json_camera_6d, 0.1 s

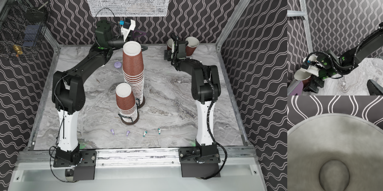R 193 -289 1004, -3 -51 86, 100 -7 0, 89. L 4 -259 712, 100 -6 4, 7 89 -45, 90. Camera 830, 0 -43 -90
{"right": {"position": [0.193, -0.289, 1.004], "rotation": [-0.065, -0.860, -0.507, 0.997, -0.074, -0.003], "gripper": 0.089}, "left": {"position": [0.004, -0.259, 0.712], "rotation": [0.012, -0.453, -0.891, 0.074, 0.889, -0.451], "gripper": 0.090}}

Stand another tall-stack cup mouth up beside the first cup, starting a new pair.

{"right": {"position": [0.196, -0.275, 0.959], "rotation": [-0.056, -0.863, -0.502, 0.998, -0.059, -0.011], "gripper": 0.090}, "left": {"position": [0.004, -0.259, 0.714], "rotation": [0.013, -0.460, -0.888, 0.074, 0.886, -0.458], "gripper": 0.090}}
